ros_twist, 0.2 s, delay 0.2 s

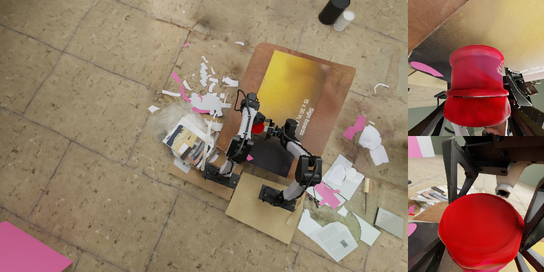R 364 86 74, -1 97 -23, 95 8 29, 92. L 354 103 116, -7 -57 -82, 84 -47 26, 80. Camera -25 300 1239, 19 7 -98, 35 -94 0

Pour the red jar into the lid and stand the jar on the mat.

right_twist: {linear: {x: 0.001, y: -0.002, z: -0.002}, angular: {x: -0.01, y: 0.01, z: -0.01}}
right_gripper: {position: 0.092}
left_twist: {linear: {x: 0.000, y: 0.000, z: 0.000}, angular: {x: 0.00, y: 0.00, z: 0.00}}
left_gripper: {position: 0.065}
